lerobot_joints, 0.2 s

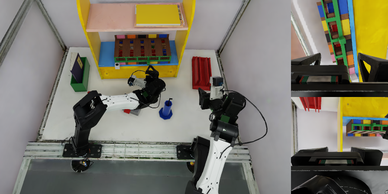R joints -20 30 51 -44 -29 -11, 216 -300 310, 93 17 -33, -17 98 0, 50. L joints -58 113 77 13 -61 -101, 380 -48 211, 98 7 -17, -18 17 -97, 79. Camera -198 -24 969, 49 -1 -87, 1 -100 1
{"right_j1.pos": -20.0, "right_j2.pos": 29.9, "right_j3.pos": 51.4, "right_j4.pos": -44.1, "right_j5.pos": -28.8, "right_j6.pos": -11.4, "right_grip.pos": 54, "left_j1.pos": -58.5, "left_j2.pos": 112.7, "left_j3.pos": 76.6, "left_j4.pos": 12.9, "left_j5.pos": -61.0, "left_j6.pos": -100.6, "left_grip.pos": 85}

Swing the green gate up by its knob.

{"right_j1.pos": -20.0, "right_j2.pos": 29.9, "right_j3.pos": 51.4, "right_j4.pos": -44.1, "right_j5.pos": -28.8, "right_j6.pos": -11.4, "right_grip.pos": 54, "left_j1.pos": -57.0, "left_j2.pos": 113.9, "left_j3.pos": 79.2, "left_j4.pos": 5.5, "left_j5.pos": -56.8, "left_j6.pos": -115.2, "left_grip.pos": 86}
